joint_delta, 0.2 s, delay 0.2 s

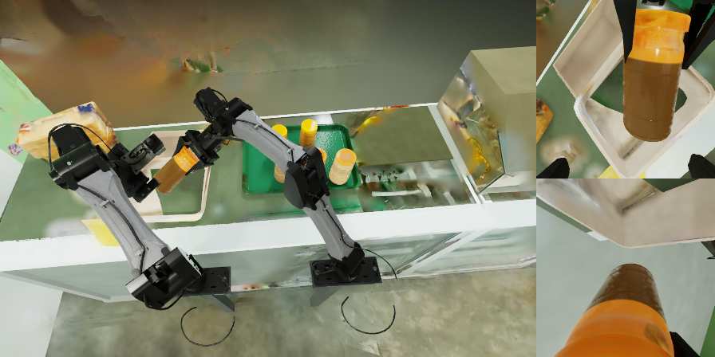R joints 44 131 134 -63 -53 98, 282 231 229, -34 79 -51, -73 -57 -38, 58. L joints 37 69 88 -86 27 83, 225 309 289, 55 -14 -83, -68 -65 -34, 89. Camera -175 2 897, 50 -1 -86, -6 -100 -2

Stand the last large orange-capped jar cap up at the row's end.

R473410508360638379490 L435527536484422274501
